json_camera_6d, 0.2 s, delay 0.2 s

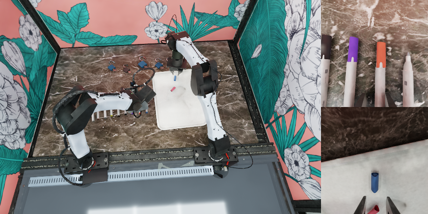R 88 -192 1043, 1 47 88, 99 13 -8, 25. L -124 -15 994, -10 -5 99, 97 -21 9, 24. Camera 888, -2 -47 -88
{"right": {"position": [0.088, -0.192, 1.043], "rotation": [0.150, -0.872, 0.466, 0.989, 0.127, -0.081], "gripper": 0.025}, "left": {"position": [-0.124, -0.015, 0.994], "rotation": [-0.209, -0.976, -0.067, 0.973, -0.214, 0.091], "gripper": 0.024}}

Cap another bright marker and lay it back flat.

{"right": {"position": [0.088, -0.190, 1.044], "rotation": [0.143, -0.868, 0.476, 0.990, 0.116, -0.086], "gripper": 0.026}, "left": {"position": [-0.117, -0.029, 0.961], "rotation": [-0.197, -0.978, -0.061, 0.975, -0.202, 0.088], "gripper": 0.030}}
